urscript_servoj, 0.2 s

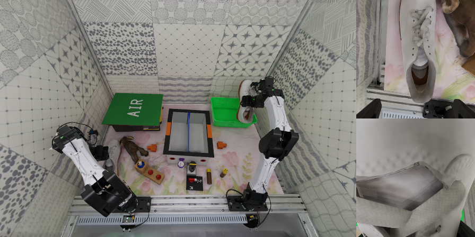R joints -11 120 128 -63 -6 -6, 521 -388 240, 57 0 -82, -4 -100 -3, 76. L joints 47 74 76 -82 6 38, 173 460 200, 18 2 -98, 14 -99 0, 85. Camera -132 80 886, 63 -2 -77, -1 -100 2
servoj([-0.1853, 2.0957, 2.2364, -1.1042, -0.1069, -0.1117]) # right
rq_move(41) # right
servoj([0.8159, 1.2964, 1.3247, -1.4396, 0.1102, 0.6589]) # left
rq_move(16) # left

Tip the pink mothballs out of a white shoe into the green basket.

servoj([-0.1736, 2.1051, 2.2733, -0.9848, -0.1249, -0.0967]) # right
rq_move(155) # right
rq_move(15) # left
